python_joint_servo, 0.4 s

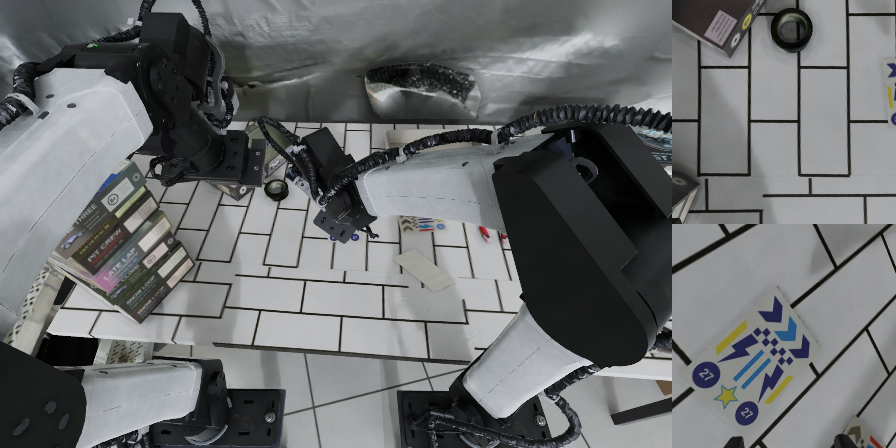R joints 38 92 54 -23 23 -23, 332 -10 88, 59 -2 -81, 66 -56 50, 39. L joints -4 72 70 -61 0 0, 297 171 218, 46 -4 -89, -8 -100 0, 94. Camera -83 -4 580, 62 2 -79, 1 -100 -2
right.servo_j([0.670, 1.610, 0.949, -0.398, 0.394, -0.402])
right.gripper.move(0.039)
left.servo_j([-0.063, 1.255, 1.227, -1.058, 0.004, 0.008])
left.gripper.move(0.094)

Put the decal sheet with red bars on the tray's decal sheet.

right.servo_j([0.621, 1.688, 1.061, -0.632, 0.546, 0.324])
right.gripper.move(0.040)
left.servo_j([-0.057, 1.271, 1.216, -1.015, 0.014, 0.029])
